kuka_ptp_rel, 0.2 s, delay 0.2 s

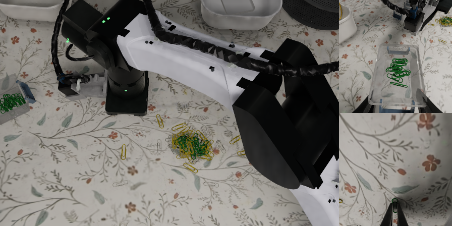R joints 51 133 108 -66 -1 -37, 280 39 14, -3 0 -100, 100 -4 -3, 7. L joints 27 77 34 -41 54 81, 241 275 77, 43 -69 -58, -85 -53 1, 56. Camera 3 3 704, 36 -5 -93, -1 -100 5

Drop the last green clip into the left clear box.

R: PTP_REL {A1 0.08, A2 -4.34, A3 1.66, A4 4.21, A5 -7.66, A6 14.67}
R: GRIP(0.0)
L: PTP_REL {A1 -2.14, A2 0.51, A3 0.29, A4 0.43, A5 -0.04, A6 -0.07}
L: GRIP(14.2)
